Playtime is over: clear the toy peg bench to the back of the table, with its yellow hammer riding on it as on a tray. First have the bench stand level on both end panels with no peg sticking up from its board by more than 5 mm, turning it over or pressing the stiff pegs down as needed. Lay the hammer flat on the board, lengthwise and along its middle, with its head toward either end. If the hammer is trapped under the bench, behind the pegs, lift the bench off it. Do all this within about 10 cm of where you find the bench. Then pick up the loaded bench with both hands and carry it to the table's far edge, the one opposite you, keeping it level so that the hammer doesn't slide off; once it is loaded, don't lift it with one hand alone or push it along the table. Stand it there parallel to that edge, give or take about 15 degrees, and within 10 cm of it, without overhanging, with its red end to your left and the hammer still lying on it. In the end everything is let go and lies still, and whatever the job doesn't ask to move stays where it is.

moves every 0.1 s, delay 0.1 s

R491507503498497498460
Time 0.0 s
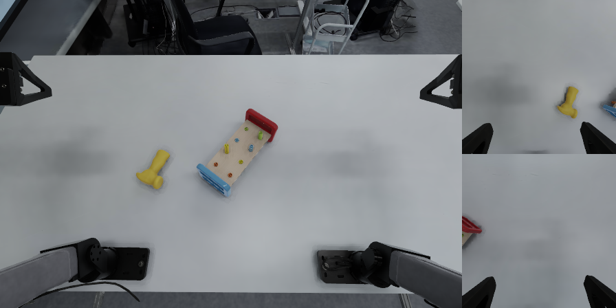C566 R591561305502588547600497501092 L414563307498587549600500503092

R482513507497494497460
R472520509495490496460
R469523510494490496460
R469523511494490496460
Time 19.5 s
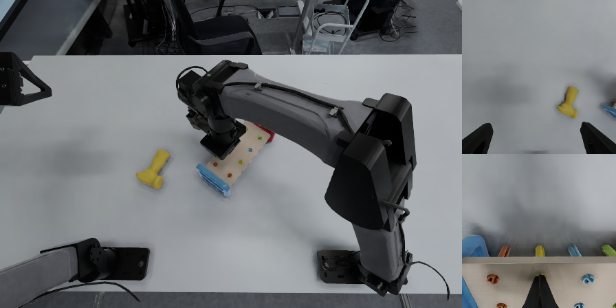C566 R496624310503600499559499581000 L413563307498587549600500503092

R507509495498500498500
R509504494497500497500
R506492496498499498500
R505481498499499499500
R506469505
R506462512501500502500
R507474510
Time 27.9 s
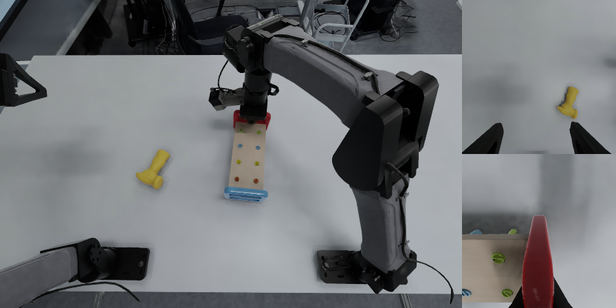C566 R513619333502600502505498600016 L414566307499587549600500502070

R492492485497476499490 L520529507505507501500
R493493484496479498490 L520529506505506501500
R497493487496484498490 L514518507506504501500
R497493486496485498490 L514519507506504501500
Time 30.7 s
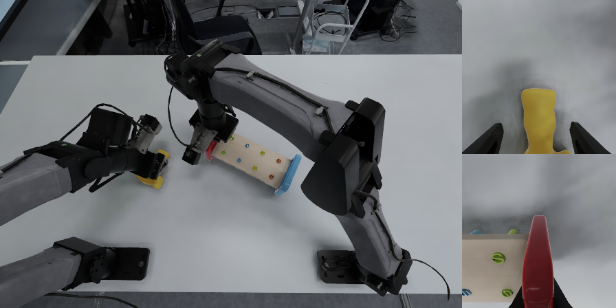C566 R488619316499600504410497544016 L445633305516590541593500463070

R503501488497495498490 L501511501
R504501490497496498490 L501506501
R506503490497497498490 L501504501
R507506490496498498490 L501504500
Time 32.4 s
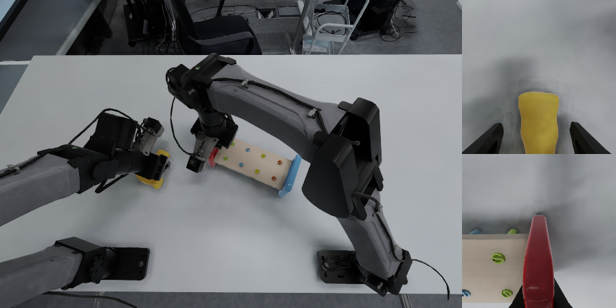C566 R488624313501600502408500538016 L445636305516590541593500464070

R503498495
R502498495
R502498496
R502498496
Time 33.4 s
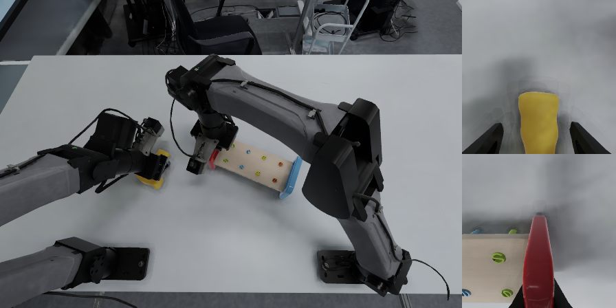C566 R488623311501600500407501538016 L445636305516590541593500464070

R501499503
R501499503
R501499503
R500499504
R500499504
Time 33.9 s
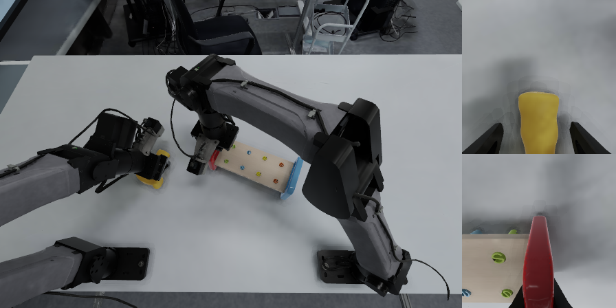C566 R489623311502600499407502538016 L445636305516590541593500464070

R499499504
R498499504
R498499504502500501530 L500501500500499501460
R498499504502500501530 L500503501500498500460
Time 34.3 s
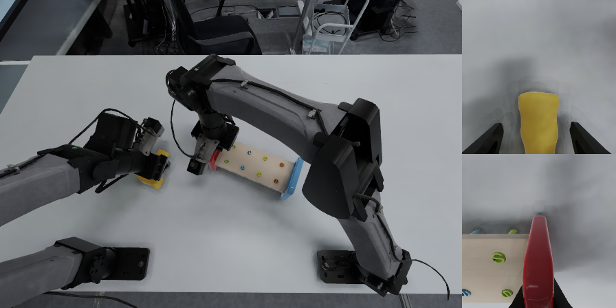C566 R489623311502600499407503538019 L446636305516590541593500464061

R498499504502500501524 L500504500500498500460
R496499505503500502500 L499505499500497500463
R503493507506501497500 L498506497499498501463
R509488508510502493500 L497508494497498501463
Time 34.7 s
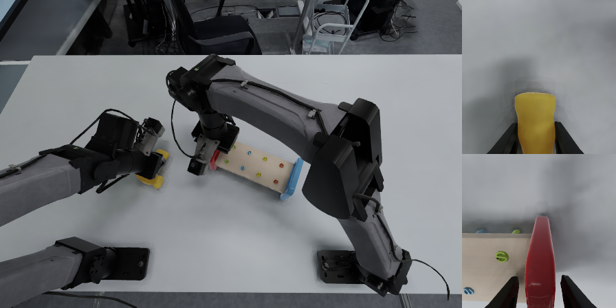C566 R489623311503600499407503538045 L446636305515590541593501464037

R504474510516503493500 L497504490495499501490
R496460509521503495500 L496501487494500502490
R491459508519502498500 L496500486493500502490
R496458505519506502500 L503485488495504501490
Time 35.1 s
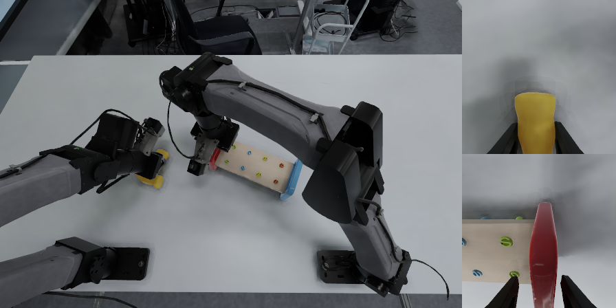C566 R490619312509599511408505539045 L446636305515590541594501465037

R506461503518511503500 L509471489496508501490
R522470498514515504500 L518464492497513501490
R529479497512518505500 L525460498500517500490
R531488497510518506500 L526464498500518499490
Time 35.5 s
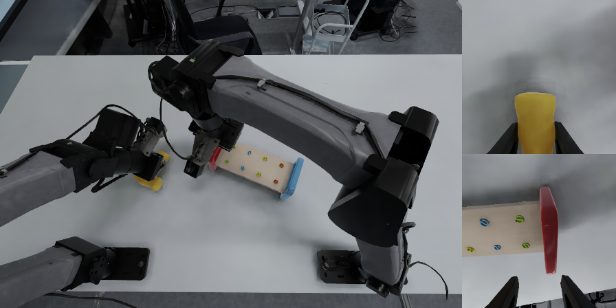C566 R494607309510597522411499546045 L449631303516592537591501459037

R530491499510519507500 L527467494499519499490
R531491501510520508500 L528466494499520498490
R529491503510520508500 L529466495499520498490
R530490503510520509500 L530466495500521497490
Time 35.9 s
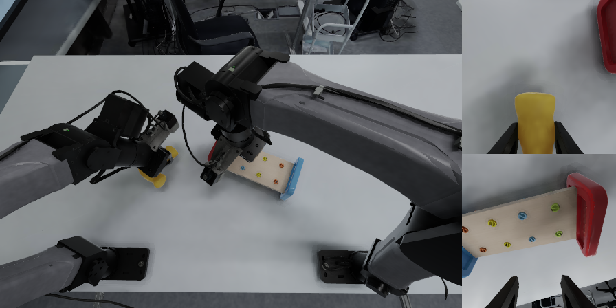C566 R507604304512596525419495559045 L456623302521592534583502444037

R531490502510521509500 L531467494499522498490
R529492502509519508500 L528471494498520498490
R530492502510520509500 L530471494498521498490
R531493500510520509500 L531472493498522498490
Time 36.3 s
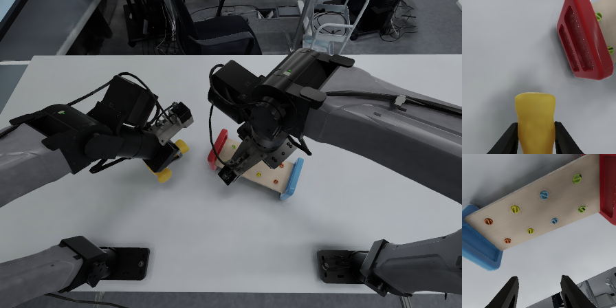C566 R519600301511595528431487572045 L465614303527591531571503430037

R528495501509519508500 L529475493499520498490
R528494502510519509500 L531477493499521497490
R530495501510520509500 L532479493499522497490
R527497502509518508500 L529481494499520497490
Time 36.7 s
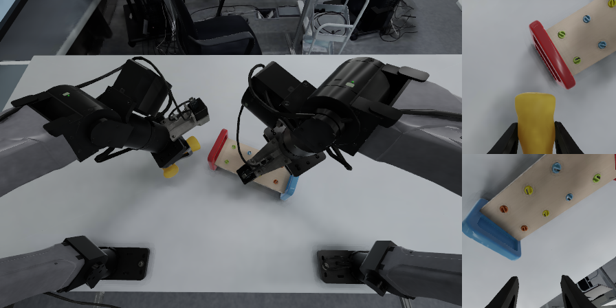C566 R531598297511594531445480581045 L473609302533591526557503418037

R528495502509519508500 L531483494499521497490
R530496501509520509500 L532485492498523498490
R526498501508518507500 L528487493498520498490
R528497501509520509500 L531489491498522497490
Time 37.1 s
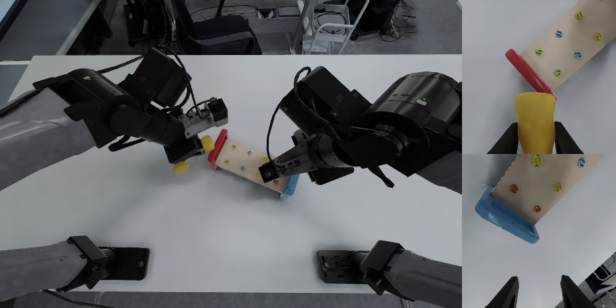C566 R543596294511594533462473588045 L482606302537591519541503409037

R530497501510522510500 L532490490498524497490
R534498500510525511500 L539490490498528497490
R531496501511525512500 L542490491498529497490
R525497503511525512500 L543492491499530497490
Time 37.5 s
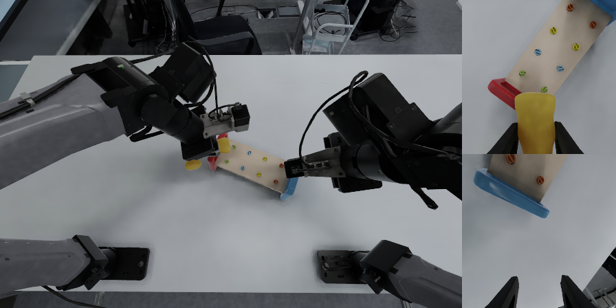C566 R555594290511592537483465592045 L492606301540591511520503402037

R522499503510525513500 L542494491499530496490
R518500504510525513500 L541503489498530496490
R517499505511525514500 L540509489498530497490
R508499508509518511500 L527506489498522497490
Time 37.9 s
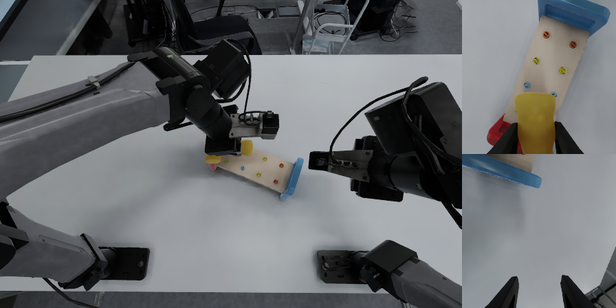C566 R565594288513590541509458590045 L505608301542591501494504400037

R504499510509517511500 L526509490497520497490
R502499511509516512500 L525510492497518497490
R503500511509516511500 L527511494497517497490
R501498511510517512500 L523514492497515497490
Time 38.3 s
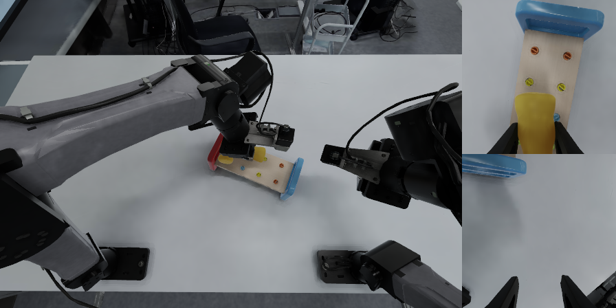C566 R570594286514589543527454585045 L513614301540591493476504403037

R498498513510516512500 L519510492497512497490
R497499513510515512500 L517506495497510496490
R497498514509513511500 L517502497498509495490
R496498514509512511500 L513501496498507495490
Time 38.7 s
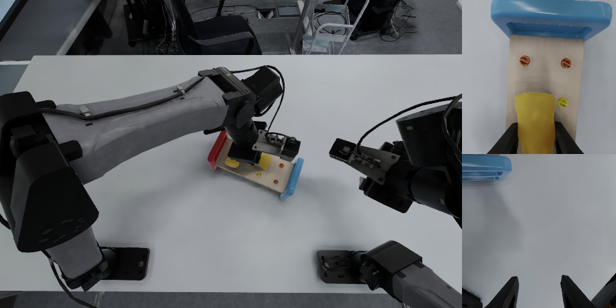C566 R571594285514588545540453579045 L516621299538592488468501405037

R495497515509512510500 L510500496497505495490
R494498515509512510500 L509501496497504495490
R494498515509511510500 L508504496497504496490
R493498515509511510500 L506506495497504497490
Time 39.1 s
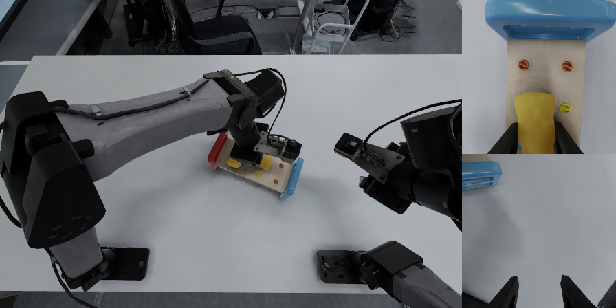C566 R572594285514587547551453572045 L518623299538592487465502406037

R493497514508508509500 L505505494496504497490
R493496515510512511500 L504503494496503497490
R493497515512517514500 L503503494496503497490
R493497515513521516500 L503503494496503498490
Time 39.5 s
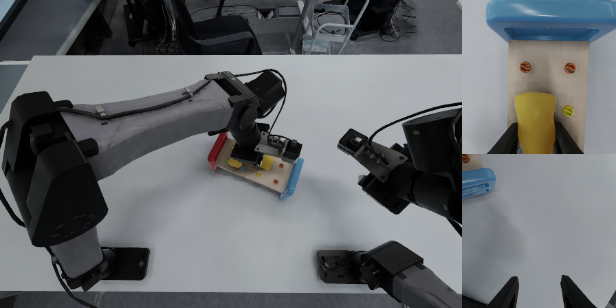C566 R572594285513587548560454565045 L519623300539591487464502407037

R494496515514524517500 L502503494496503498490
R495495516515525517500 L502503493496503498490
R496494517516526517500 L502503494496502499490
R497494517516527517500 L501503495497502499490
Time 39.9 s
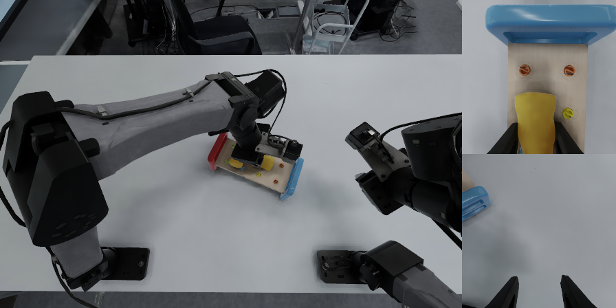C566 R572595284512585551575459551045 L519623299540591487463502407037

R498493517516527517500 L500503496
R498493517516527517500 L499502498
R498493517516528516500 L498502499
R498493517516528516500 L498502499
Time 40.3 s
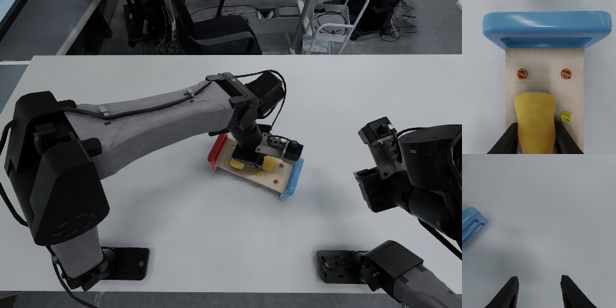C566 R572595284513582555591468526045 L520623299541590484461502408037

R499493517516528517500 L499502499
R500493516516528517500 L499502499
R499492516516528517500 L499502499
R497492515516526516500 L499502499
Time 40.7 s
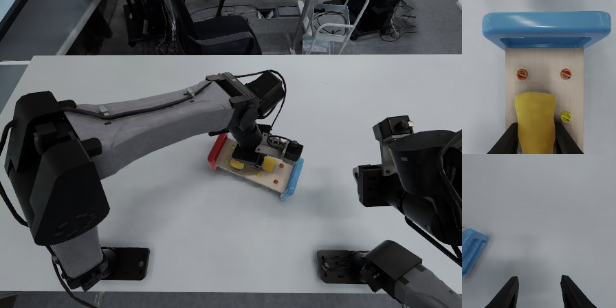C566 R572595284516580558598479502045 L520623299541590484461502408037

R497494515515524515500 L499502499
R498494515513518511500 L499502499
R499494515511513507500 L499502500
R498494514510508504500 L499502500
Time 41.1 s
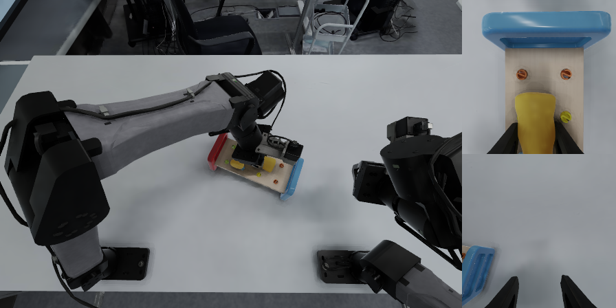C566 R572595284518578560598490483045 L520623299541590484461502408037

R497494514509506503500 L499502500
R497495513508504502500 L499502500
R497495514507504502500 L499502499
R497494512507503502500 L499502500
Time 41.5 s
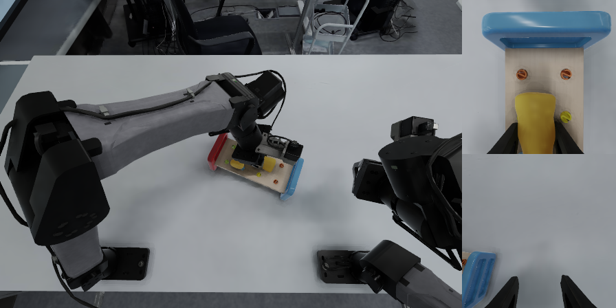C566 R572595284520576562597493478045 L520623299541590484461501408037

R497495510505502502500 L499502500
R497497507503501501500 L499502500
R498499504 L499502500
R499500502 L499502500
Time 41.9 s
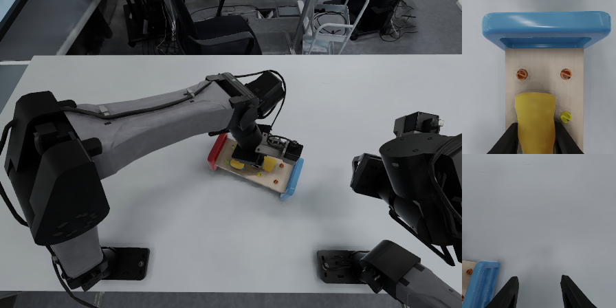C566 R572594287520573565597496475045 L520623299541590484461501408037

L499502500
L499502499
L499502500
L499502500500500501515
L499502500500499501515
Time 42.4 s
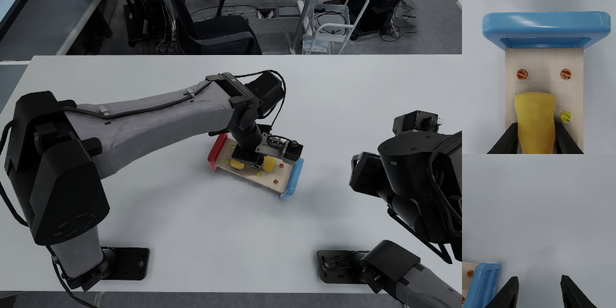C566 R572593287520573565597496475045 L520623299541590484461501408037

L499501500500500501514
L502492502
L503490503
L503490503
